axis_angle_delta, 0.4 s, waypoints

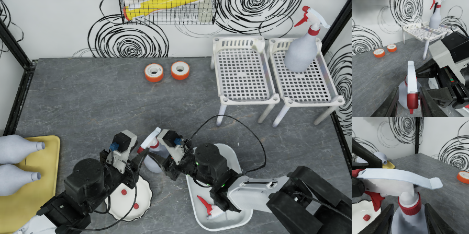R 317 47 135, 52 82 -22, 84 -54 -3, 51. L 287 86 196, 78 -55 -29, -57 -82 1, 34. Camera 6 1 845, 50 -1 -87, -2 -100 0

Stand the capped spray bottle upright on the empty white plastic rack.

right position: -0.8 -0.7 1.2; rotation: 0.33 -0.25 0.91 9.8; gripper: 5.2
left position: -4.2 2.9 0.9; rotation: 0.61 0.38 -0.70 9.7; gripper: 3.4
